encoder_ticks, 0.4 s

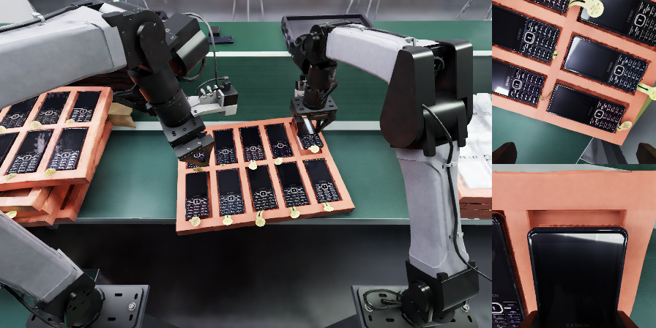R joints 19 133 119 -77 0 10, 422 -161 60, -3 0 -100, 16 -99 0, 54. L joints -34 94 87 -72 7 27, 268 111 168, 9 -19 -98, -88 -47 1, 91. Camera -76 3 548, 61 1 -79, 0 -100 -1
2267,3558,3405,1169,2050,2159,54,1662,3117,3037,1226,2124,2361,91

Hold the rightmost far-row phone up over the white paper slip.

2266,3568,3383,1192,2050,2152,45,1662,3120,3037,1226,2124,2361,92
